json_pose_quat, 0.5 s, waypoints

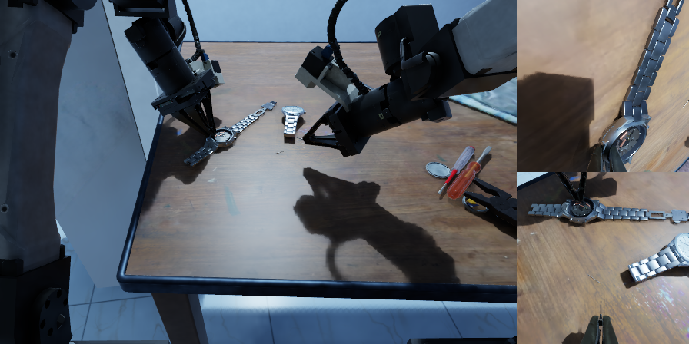R 335 -53 46, 37 66 -66, 85 -52 -5, 5. L 396 117 18, -18 -47 -86, -28 -82 50, 8. Camera -107 37 377, 74 -1 -67, -1 -100 1
{"right": {"position": [0.335, -0.053, 0.046], "rotation": [0.222, -0.799, -0.436, -0.349], "gripper": 0.005}, "left": {"position": [0.396, 0.117, 0.018], "rotation": [0.255, 0.952, -0.160, -0.051], "gripper": 0.008}}

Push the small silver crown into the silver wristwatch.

{"right": {"position": [0.336, 0.017, 0.028], "rotation": [0.190, -0.813, -0.381, -0.397], "gripper": 0.000}, "left": {"rotation": [0.256, 0.952, -0.160, -0.051], "gripper": 0.002}}
